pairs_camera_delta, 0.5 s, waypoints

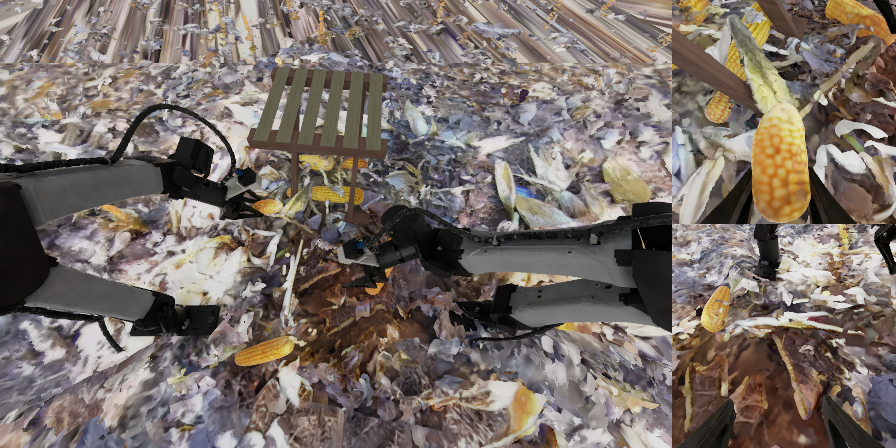R 18 111 537, -85 38 36, -18 -86 48, 69. L -210 -44 616, 74 26 62, 13 85 -51, 41. Camera 621, 1 -44 -90

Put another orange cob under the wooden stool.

R: position x=-75 y=+121 z=-44 rotation rx=+1.9 ry=-2.8 rz=-3.2 grip=+1 | L: position x=-12 y=-100 z=+39 rotation rx=+4.4 ry=+5.1 rz=-2.8 grip=-41
